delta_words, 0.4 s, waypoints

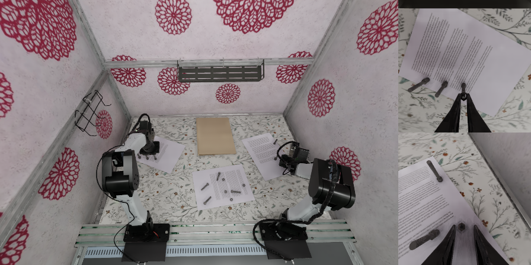R 496 854 492, 22 71 67, 95 1 -32, 32. L -275 810 519, -2 96 27, 100 0 8, 12. Camera 880, -1 77 63, 100 1 0

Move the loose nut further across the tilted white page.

R left 2 down 9 away 2 tipaway 0 open 1 L right 0 close 12
